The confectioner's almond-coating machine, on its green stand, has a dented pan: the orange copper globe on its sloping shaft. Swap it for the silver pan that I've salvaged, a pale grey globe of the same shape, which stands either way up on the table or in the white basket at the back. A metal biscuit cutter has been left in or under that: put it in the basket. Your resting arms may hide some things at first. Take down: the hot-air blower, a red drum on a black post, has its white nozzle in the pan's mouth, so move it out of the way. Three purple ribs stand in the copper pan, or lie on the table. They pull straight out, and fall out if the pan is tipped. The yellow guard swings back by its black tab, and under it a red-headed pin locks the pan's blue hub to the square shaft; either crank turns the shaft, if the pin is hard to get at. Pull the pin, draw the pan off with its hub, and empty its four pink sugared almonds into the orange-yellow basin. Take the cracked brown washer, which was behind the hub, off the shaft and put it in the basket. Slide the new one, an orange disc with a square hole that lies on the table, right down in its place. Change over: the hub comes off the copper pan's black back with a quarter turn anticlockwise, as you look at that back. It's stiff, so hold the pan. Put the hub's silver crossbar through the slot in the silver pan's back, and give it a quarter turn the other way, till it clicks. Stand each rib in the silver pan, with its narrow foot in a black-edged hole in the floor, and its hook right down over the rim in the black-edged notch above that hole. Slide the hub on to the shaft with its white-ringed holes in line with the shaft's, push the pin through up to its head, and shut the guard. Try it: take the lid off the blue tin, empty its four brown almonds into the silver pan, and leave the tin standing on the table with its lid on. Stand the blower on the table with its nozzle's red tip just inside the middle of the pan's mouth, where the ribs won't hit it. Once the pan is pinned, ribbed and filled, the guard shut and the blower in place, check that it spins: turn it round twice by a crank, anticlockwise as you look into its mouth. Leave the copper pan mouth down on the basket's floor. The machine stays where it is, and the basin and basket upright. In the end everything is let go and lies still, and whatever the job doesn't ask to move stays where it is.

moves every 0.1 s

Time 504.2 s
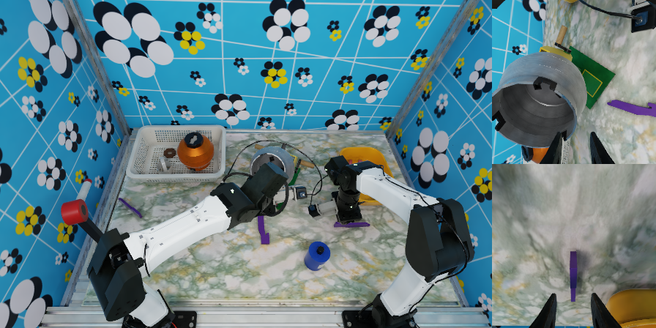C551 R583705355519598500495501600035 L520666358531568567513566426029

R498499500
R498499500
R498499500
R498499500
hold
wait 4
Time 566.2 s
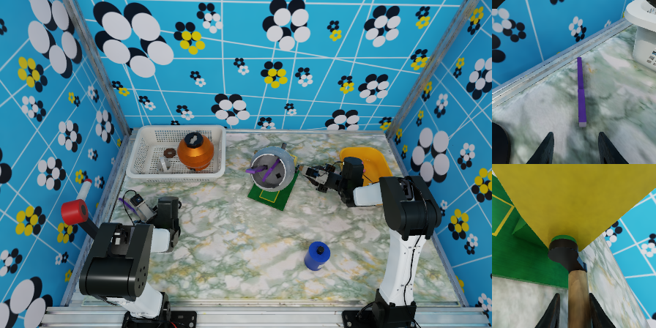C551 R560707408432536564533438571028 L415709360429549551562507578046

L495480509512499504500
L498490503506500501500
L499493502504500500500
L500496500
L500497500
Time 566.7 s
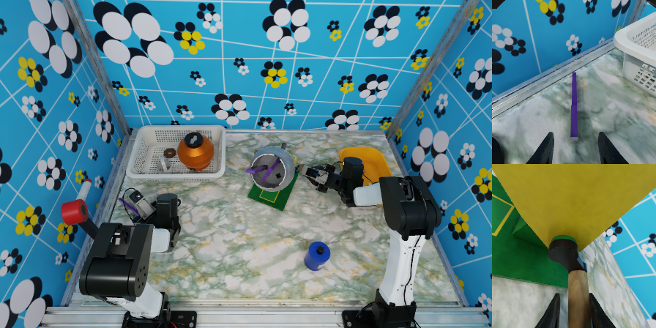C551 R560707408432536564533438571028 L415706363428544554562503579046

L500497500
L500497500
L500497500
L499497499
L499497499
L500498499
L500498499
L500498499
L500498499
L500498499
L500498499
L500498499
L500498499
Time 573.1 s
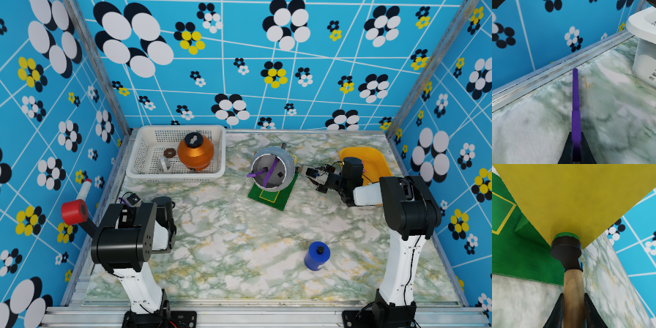C551 R560708407432537563534439572019 L411714366429543556562501578008

R499493501 L499501498
R496493501499499500490 L499487498
R494494500496499502490 L500474498
R493499495493499503490 L507462497497502504493
R493503492492499503490 L513454497496505508493
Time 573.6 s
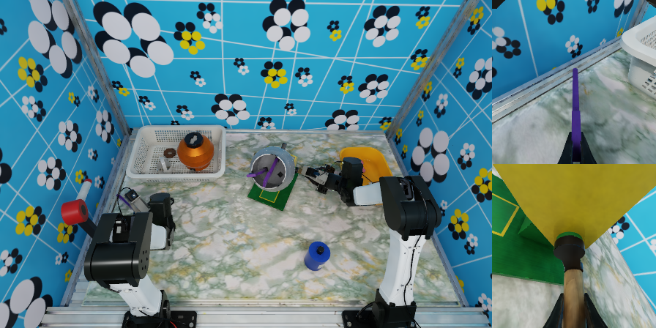C551 R559709407431539561535444575019 L411706366429542556563502578008

R494504491492499502490 L515462495494506509493
R495500495492499503490 L521469492490508513493
R497496499492500503490 L524470490488509515493
R497495501494500503490 L520474491490508514493
R498494501496500502490 L521471491490509516493
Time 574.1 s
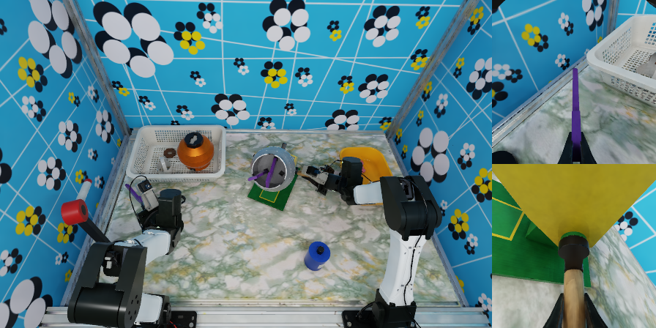C551 R559710405430541558537452579019 L421695364432538562571519567008

R498494502 L523470490489509518493
R498494502 L518475492492507514493
R498494502 L521472492492508515493
R498494502 L523471490491509517493
R498494502 L518476491493507514493
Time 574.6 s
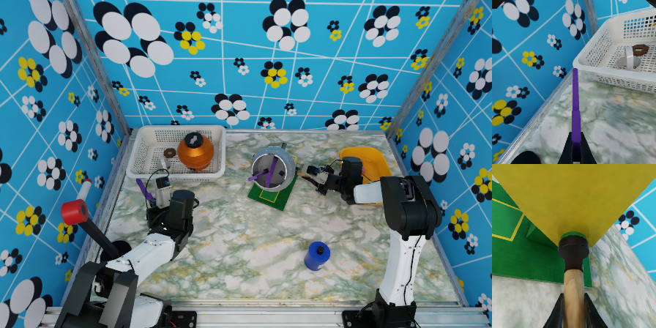C551 R559710405429542557537453580019 L431687362435534568575539552008

R498493502501500500514 L521473491493508515493
R498494502500500500509 L522473490491508517493
R498493502501500500506 L529468488490512519493
R498491504 L531466488490513520493
R499490505503500500500 L528467486490512521493
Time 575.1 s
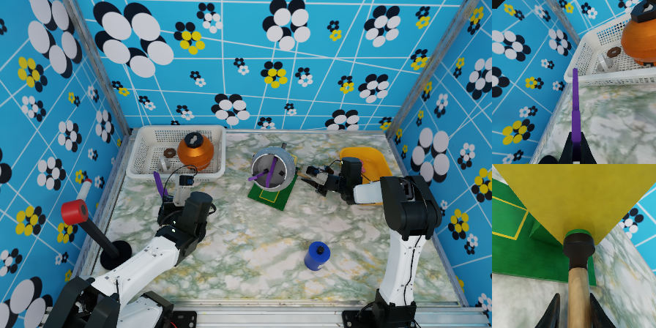C551 R559711405429543556537455581028 L444677359442530576573560533008

R499490505503500500500 L528469486489512522493
R499490505503500500500 L528470486489513523493
R499490505503500500500 L527470485489513522493
R499490505503500500500 L526470485490513522493
R499490505504500500500 L526471486490512522493
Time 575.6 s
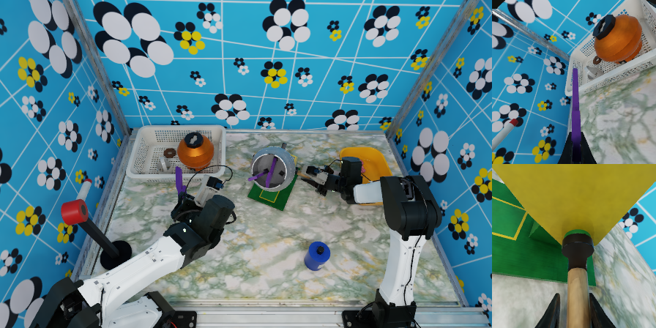C551 R559711405429543556537455581028 L459668356452528583560580508008

R499490504504500500500 L526472485490513523493
R499490504504500500500 L526473486490513523493
R499490504504500500500 L526474486490514523493
R499490504504500500500 L526475486490514523493
R499490504504500500500 L526476486490514523493
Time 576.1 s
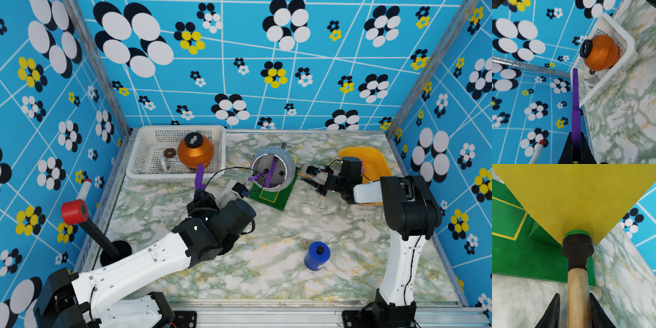C551 R558711405429543556537455581028 L473658351465528589538592486008

R499491504503500500500 L527477486490515523493
R499491504503500500500 L526478486490515523493
R500492504503500500500 L526477486490515523493
R500493504 L526477486490515523493
R500494503 L527479486489516523493
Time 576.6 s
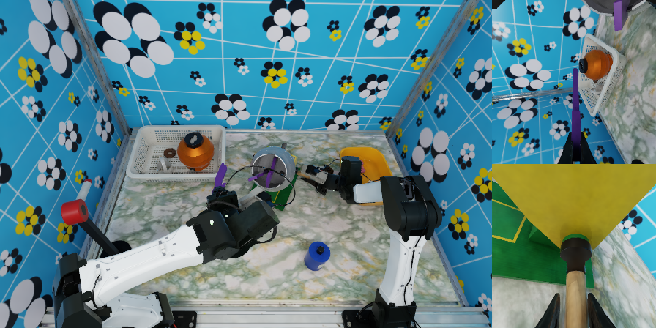C551 R558710405429543556537455581028 L487648347476531592508595470008

R500494503 L527481485489516523493
R500494503 L527483485488517523493
R500494503 L528484485488517523493
R501494503 L527485485488517523493
R501494503 L528486486488517523493
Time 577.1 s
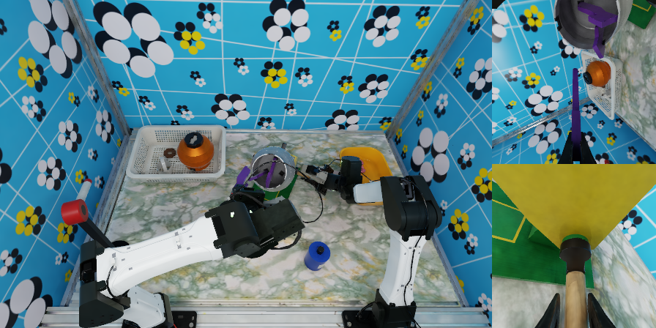C551 R558710405429543556537455581028 L500640343487538591477589460008

R500494503 L528488487488517523493
R500494503 L529491489488518523493
R500494503 L529494490487518523493
R500494503 L528501497489516520493
R500494503 L525506502490513517493
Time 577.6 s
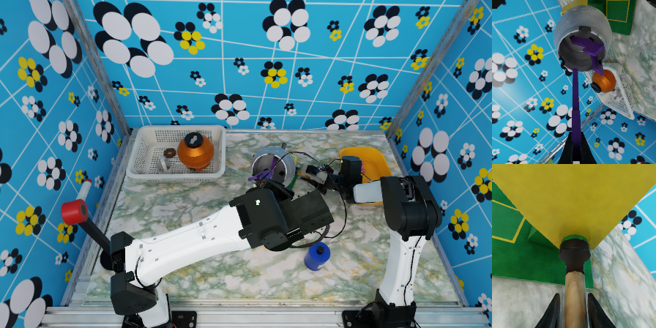C551 R558710405429543556537454581028 L514636342495548588449574457008

R500495503 L517509503493509513493
R500496502 L511512504495506508493
L504513505497503505493
L501512506498501503493
L501511504
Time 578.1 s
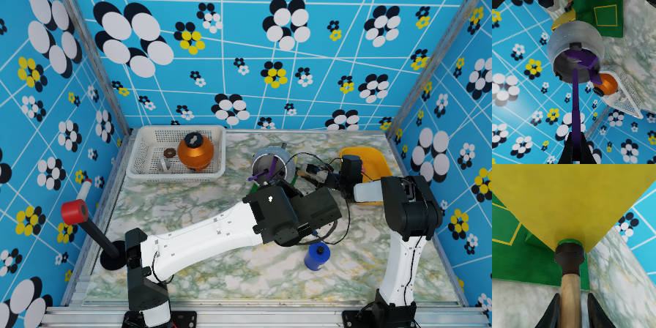C551 R558709406429542557537453580028 L518640344495551586439566457008

L502510504
L503510505
L503509505
L502506503
L502504501
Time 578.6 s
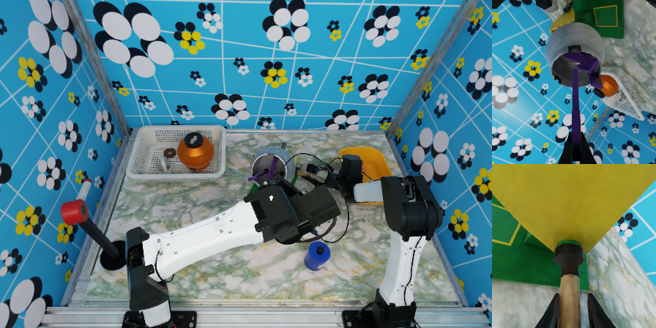C551 R558709406429542557537453580028 L519642345495551586438566457008

L501504500
L500505500
R501502499 L499502499499500499493
R501503497 L498499499499500498493
R501504497 L498496499500500497493
R501504497 L497496499
R501504497 L497496499
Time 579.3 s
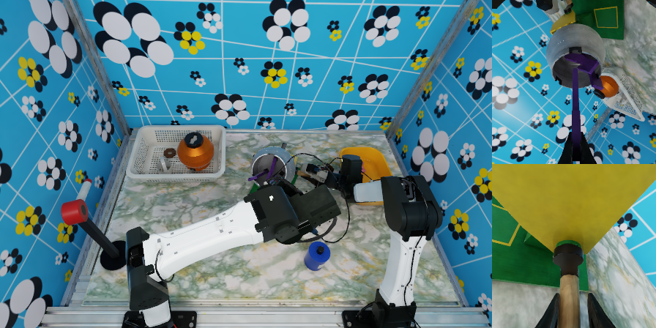C551 R558708406429542557537453580028 L519642345495551586438566457008

R501504496 L497496499
R501504496 L497497499
R501504496 L497497499
R501504497 L497497499
R501504497 L497497499
R501504497 L496497499
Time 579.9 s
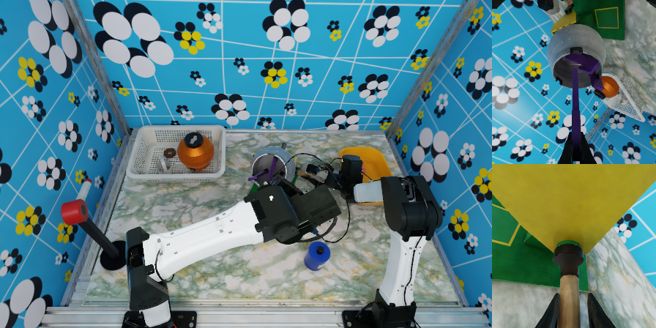C551 R558708406429541557537452580028 L519642346496551586439566457008

R501504497 L496497499
R501504497 L496497498
R501504497 L497496498
R501503498 L497496498
R500502499 L497495498
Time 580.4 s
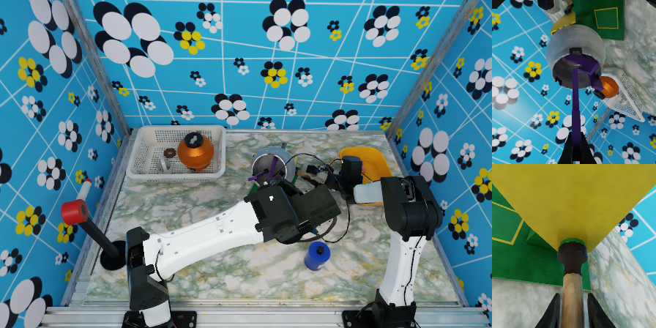C551 R558709405429541557537452580028 L519642346496552586439566457008

L496496498
L496496498
L497496498
L497496498
L497496498
L497496498
L497496498
L497496498
L498497499
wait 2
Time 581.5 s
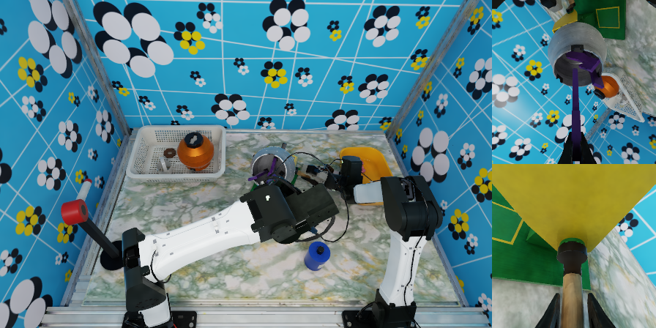C551 R558709405429541557537452580028 L518641345496551586440567457008

hold
L504512503500497500493
L508522506501495499493
L511528510500496500493
L514530515500497501493
L514528519
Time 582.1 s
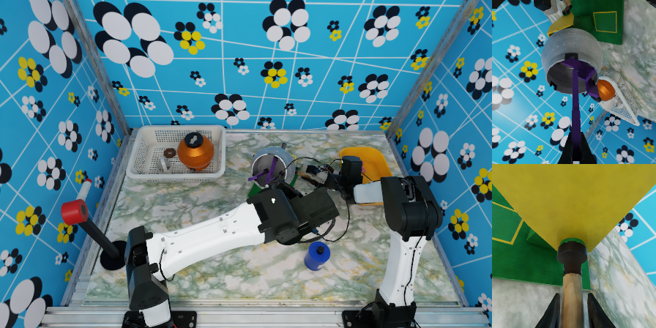C551 R558709405429541557537452580028 L520647347494552585442568455008

L514526521
L515525521
L516525522
L516524519
L515522516
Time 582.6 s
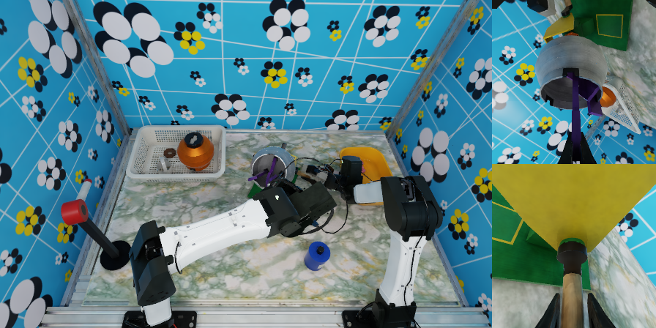C551 R558709405429541557537452580028 L522654354493551586444569454008

L515520513
L513519512
L510517509
L509517509
L509516508
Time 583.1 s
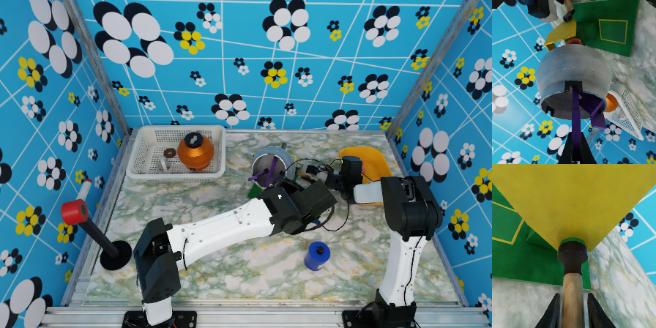C551 R558709405429542557537453580028 L525657357494551586444570455008

L509517508
L508516507499501503493
L506514505499501503493
L505513504499500503493
L505512503499500503493
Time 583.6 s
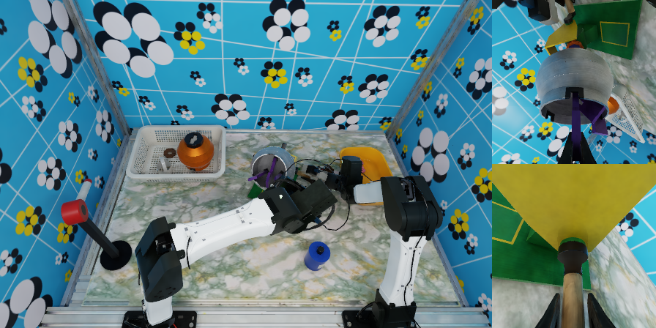C551 R558709405429542557537453580028 L526658358494551586444570455008

L504507503
L504502503500500501493
L504502503
L504502503
L504502503
L504502503
L504502503
L504502503
L504502503
L503503503
L501502502
L501502501
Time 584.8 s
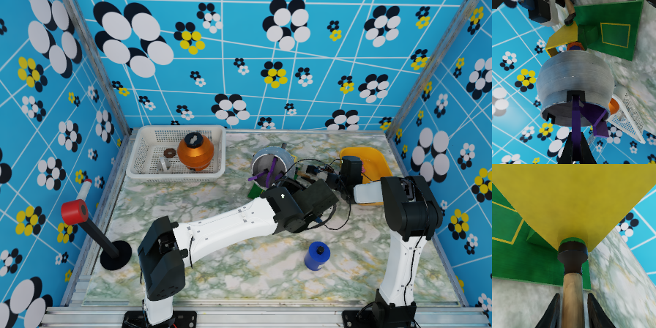C551 R558709405429542557537453580028 L526659359494551586444570455008

hold
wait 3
L502502500500501503493
L503503499500501505493
L502504500500501504493
L500506501500500503493
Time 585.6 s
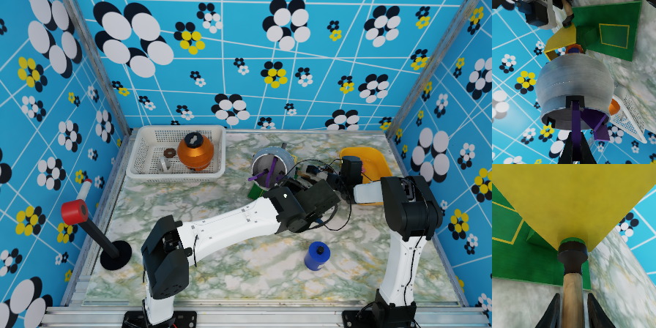C551 R558709405429542557537453580028 L527660359494551586442568455008

L499508501
L500509502
L500510503
L501511504
L500512504
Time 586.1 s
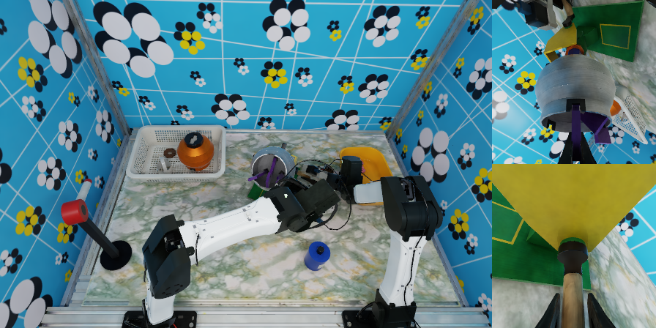C551 R558709405429542557537453580028 L528661360493551586442568455008

L500510504
L499508503500501500493
L500505501502500501493
L501503500503499501493
L500502500501498502493
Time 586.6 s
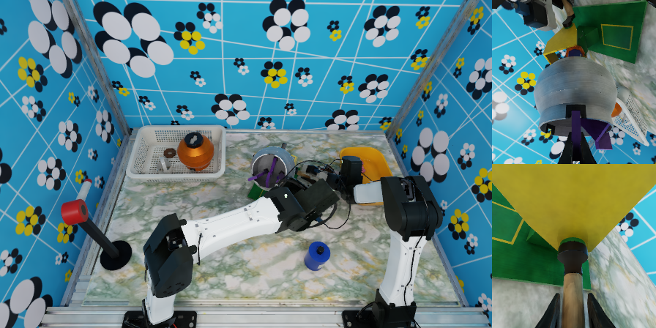C551 R558709405429542557537453580028 L528662362493550586442568456008

L499504502498497503493
L500501503497499501493
L501498501497501499493
L499502500497503498493
L498505499498503498493
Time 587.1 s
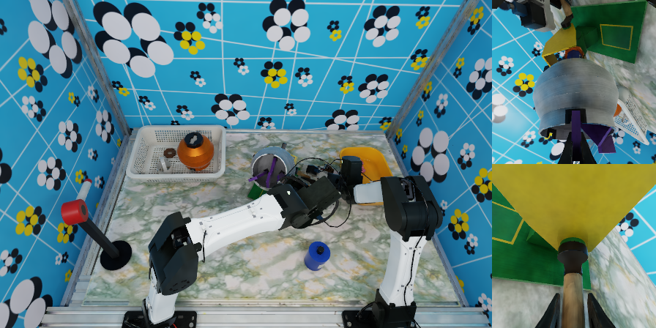C551 R558709405429542557537453580028 L529663363492551586441567454008

L498506498499504498493
L498505496501503498493
L499503496502502499493
L501501496502500500493
L501499497502499501493
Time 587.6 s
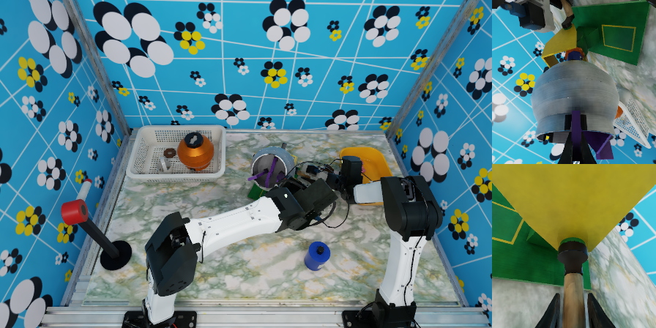C551 R558709405429542557537453580028 L529664364493549587442568456008

L501500500500499500493
L502501502498501499493
L503503504497502498493
L502506501499502499493
L502507499502501499493
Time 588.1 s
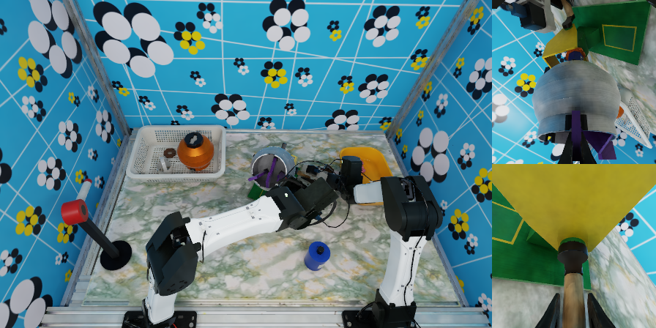C551 R558709405429542557537453580028 L529664364493550587441568456008

L502507500502499500493
L503506501502497500493
L503507503499497501493
L503508504497496502493
L503507505497498500493
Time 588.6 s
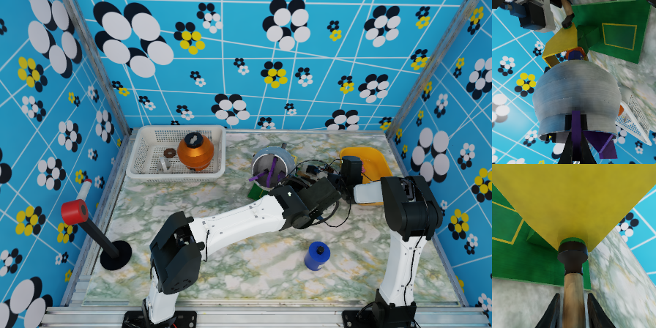C551 R558709405429542557537453580028 L530663364491550586440567455008

L503506506496501498493
L501509505498501498493
L499512504499501498493
L498513505
L498513505
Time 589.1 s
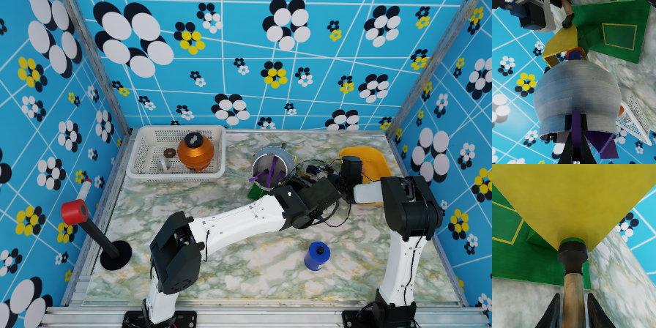C551 R558709405429542557537453580028 L529663364491549587440567456008

L499512505
L499510503
L499507501
L499505500499500498493
L498503498
L498501497499500497493
L498501497499500497493
L498501497
L498501498499500497493
L498501498499500496493
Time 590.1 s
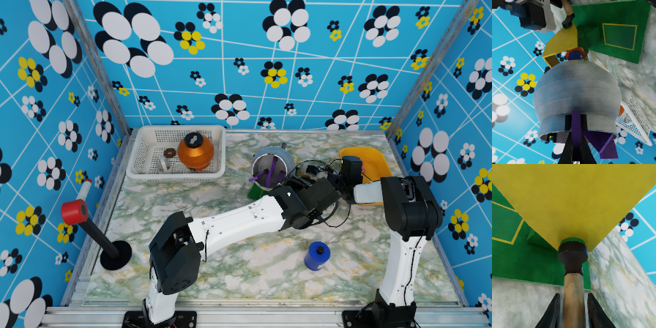C551 R558709405429542557537453580028 L529664364492549587441567456008

L498501498499500496493
L498501498499500497493
L498501498499501497493
L498500499499501497493
L498500499
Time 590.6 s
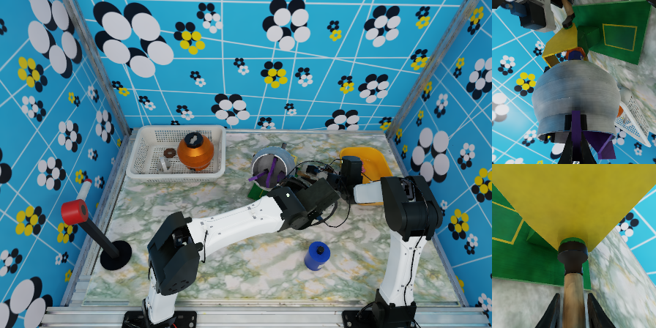C551 R558709405429542557537453580028 L529664364492549587441568456008

L499500499
hold
hold
hold
hold
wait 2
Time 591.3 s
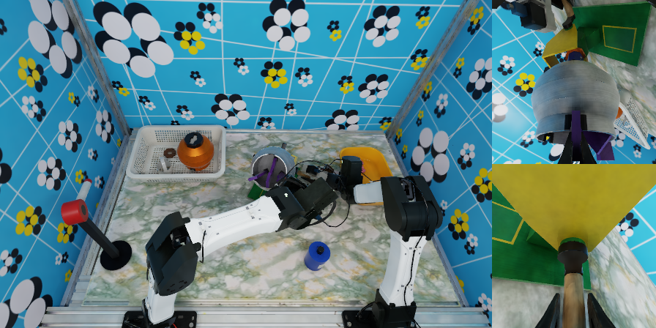C551 R558709405429542557537453580028 L529664364493550586442569456008

hold
hold
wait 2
L501498498499500500523
L501497498499500499523
L498491491499500499517
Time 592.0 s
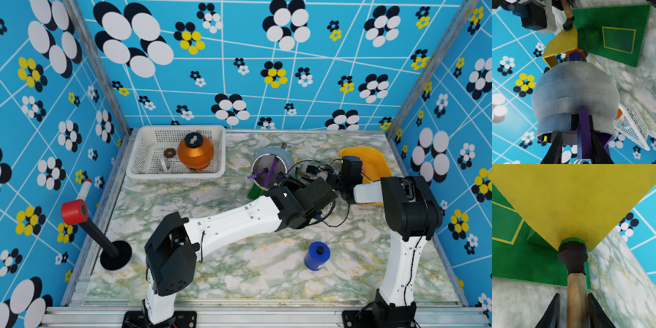C551 R558709405429542557537453580028 L529664364494551586443569455029

L496484484
L493477479
L491471477
L489467475502498498500
L485468475502497497500
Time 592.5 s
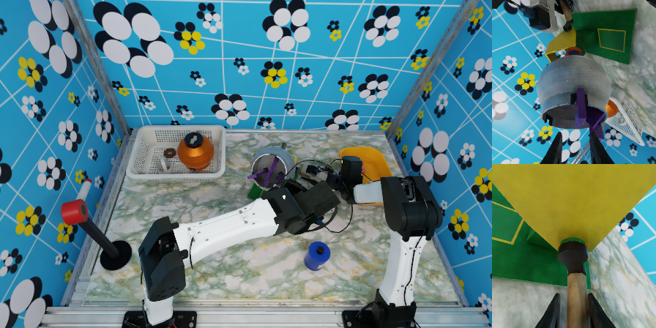C551 R558709405429542557537453580028 L527658356496553585444569454029

L484476476502494487500
L484484477502491477500
L484492484501489469500
L489499490501488465500
L496501495501487462500
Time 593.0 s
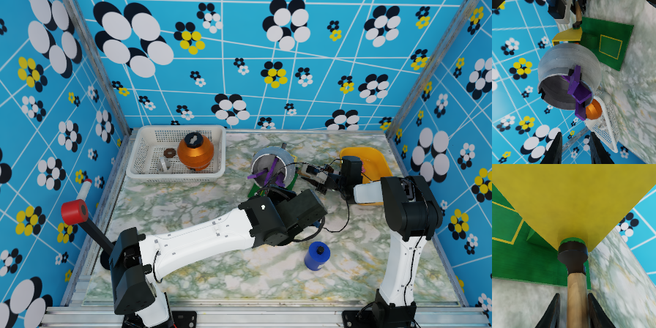C551 R558709405429542557537453580028 L521655349504553585471582450029

L500502497501487459500
L502501498501487458500
L502500499501488457500
L502498500502487456500
L502498502502487456500
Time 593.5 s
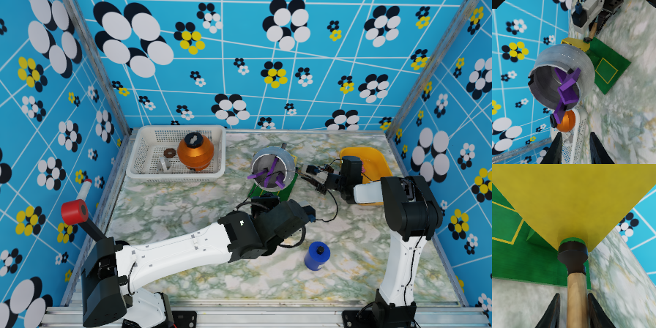C551 R558709405429542557537453580028 L519659346517549585517584448029

L502497503502487455500
L502497503501487455500
L501496503501487455495
L502494503502487454495
L500494505502487454500
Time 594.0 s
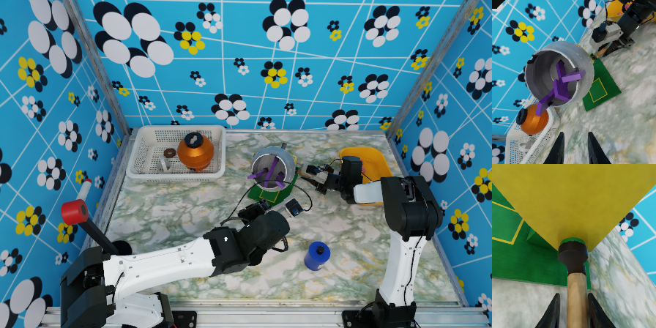C551 R558709405429542557537453580028 L517663345527539588561563453025

L498493506502487454500
L497492507502487454500
L498491507502487454500
L499493510502487454500
L498495512502486455500
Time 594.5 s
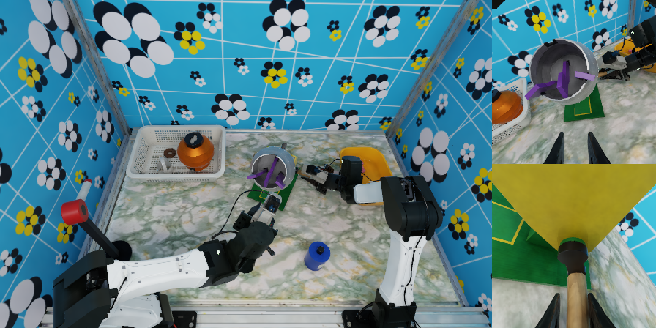C551 R558709405429542557537453580028 L516666346532526591589524462025

L500496522501487459500
L504498530501489464500
L507494534502492474500
L511489531503496483500
L511487519503499490500
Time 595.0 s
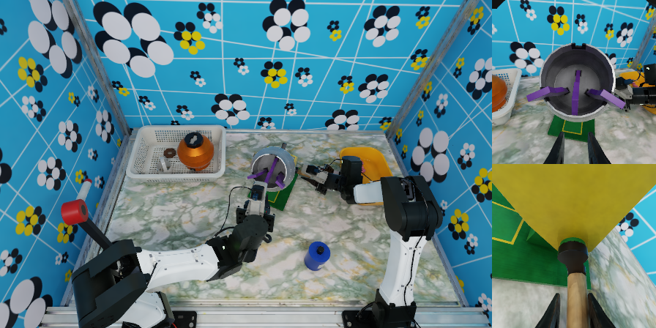C551 R558709405429542557537453580028 L516668356528516595596494472025

L510486511503500493500
L508488505502500495500
L506493505501499497500
L503496505
L501498504501497499500
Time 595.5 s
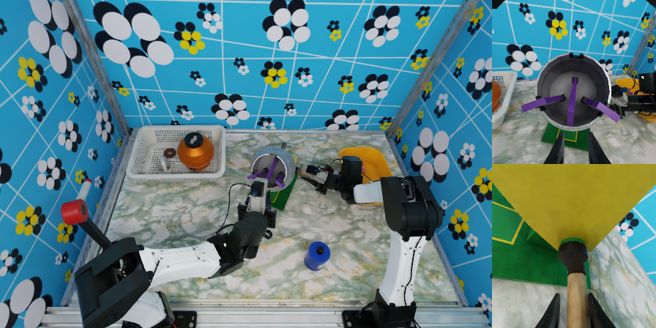C551 R558709405429542557537453580028 L518665357530513594595490471025

L501499504501497500500
L501499504500497500500
L501499504
L501500504
L501500504
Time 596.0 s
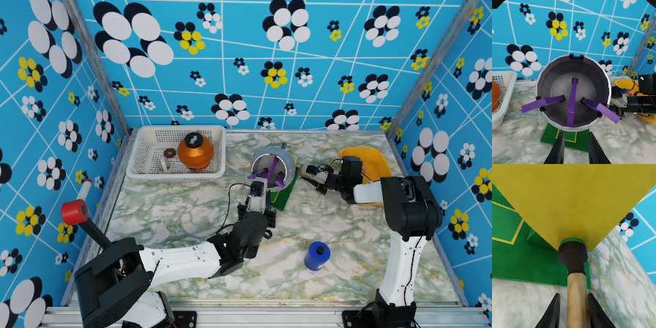C551 R558709405429542557537453580028 L518665357530513594595489471025

L501500504
L501500504
L501500504
L501499504
L500500503
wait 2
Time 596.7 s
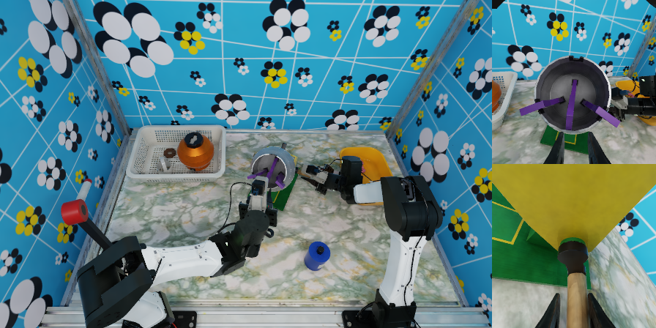C551 R558709405429542557537453580028 L518665358529513595595489472025

hold
hold
L497503505502504506500
L494504509504509510500
L498502513505509509500
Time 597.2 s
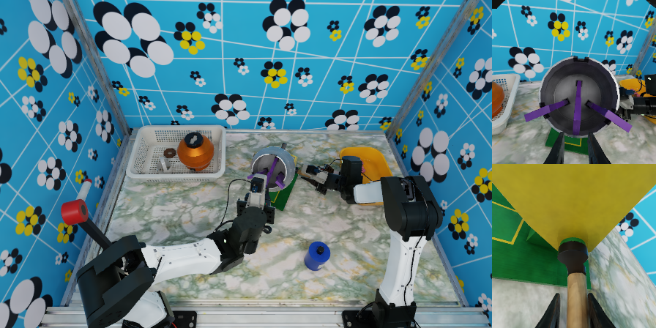C551 R558709405429542557537453580028 L516666361528513595596494472025

L504501511504509506500
L512497508504508503500
L511497504503507501500
L510494505503505500500
L509492506503504499500
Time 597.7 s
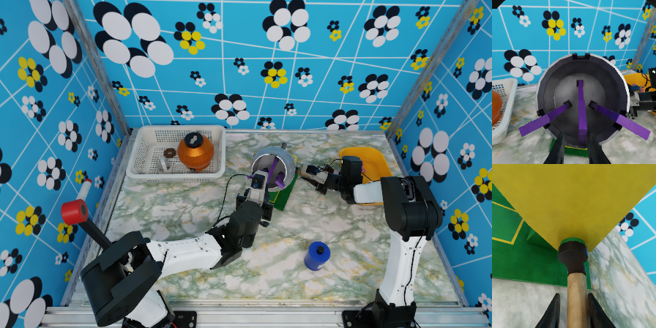C551 R558709405429542557537453580028 L517667364532514594595499468025

L509492508503503498500
L508494508502503499500
L507495506502503499500
L505494503502503499500
L505495501502503499500
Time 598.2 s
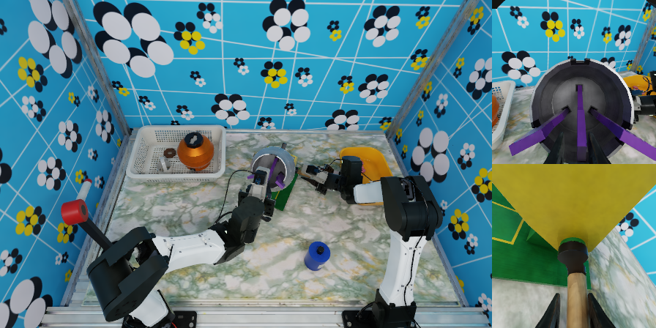C551 R558709405429542557537453580028 L518667367533513594595498467025

L504495500502503499500
L504495500502503499500
L503496499502503499500
L503497498501503499500
L502497498501503499500
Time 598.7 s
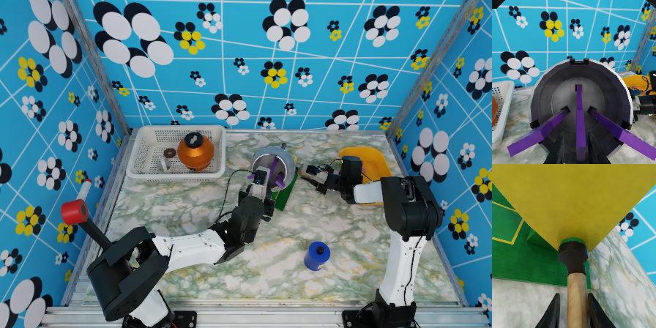C551 R558709405429542557537453580028 L518667367533513593594498467025

L502497498
L502497498
L502497498
L502497498
L501497499
